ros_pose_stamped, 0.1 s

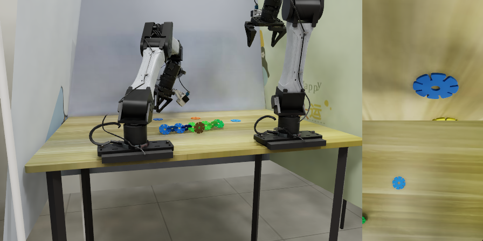R 274 -272 302, 43 0 -90, 0 -100 0, 94. L 432 100 47, 2 38 -92, -99 -9 -6, 56. Camera -812 306 262, 95 -24 -21, -24 -97 0
right_pose: {position: {x: 0.2739, y: -0.2718, z: 0.3022}, orientation: {x: 0.975, y: 0.000, z: 0.222, w: 0.000}}
right_gripper: {position: 0.0945}
left_pose: {position: {x: 0.4322, y: 0.0996, z: 0.0470}, orientation: {x: -0.729, y: 0.657, z: 0.125, w: 0.150}}
left_gripper: {position: 0.0564}

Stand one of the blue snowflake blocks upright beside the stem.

right_pose: {position: {x: 0.2738, y: -0.2718, z: 0.3023}, orientation: {x: 0.975, y: 0.000, z: 0.222, w: 0.000}}
right_gripper: {position: 0.0946}
left_pose: {position: {x: 0.4280, y: 0.0964, z: 0.0251}, orientation: {x: -0.762, y: 0.619, z: 0.143, w: 0.124}}
left_gripper: {position: 0.0575}
